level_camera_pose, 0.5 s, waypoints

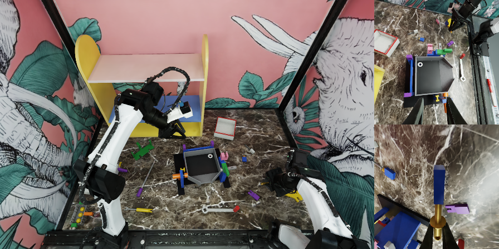R 340 788 323, -24 92 32, 30 38 -87, 10. L -20 566 425, 73 68 -5, 8 -16 -98, 28. Camera 878, 0 77 64, 100 0 0
R585697331476592532530538413010 L495642356573568495508484402028

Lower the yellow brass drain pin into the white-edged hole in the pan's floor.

R577689337466584543552555435000 L510646352575563480490481402027
